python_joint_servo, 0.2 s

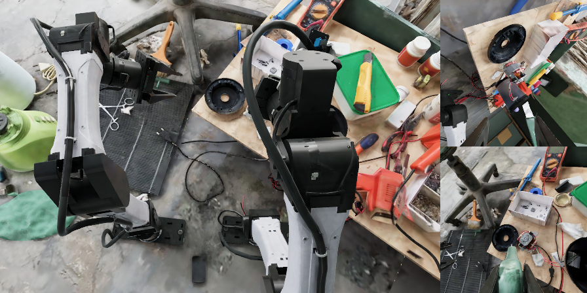R joints 9 60 97 -75 2 21, 237 -136 388, 79 4 -62, -16 -95 -27, 23. L joints 16 93 93 -88 55 -42, 306 70 271, 18 -79 -58, 72 -29 62, 45. Camera -43 -43 842, 33 0 -94, 3 -100 1
right.servo_j([0.154, 1.051, 1.692, -1.316, 0.031, 0.367])
right.gripper.move(0.023)
left.servo_j([0.271, 1.629, 1.630, -1.540, 0.958, -0.740])
left.gripper.move(0.045)

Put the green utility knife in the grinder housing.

right.servo_j([-0.023, 1.086, 1.818, -1.420, 0.029, 0.252])
right.gripper.move(0.013)
left.servo_j([0.308, 1.600, 1.639, -1.552, 0.910, -0.597])
left.gripper.move(0.046)
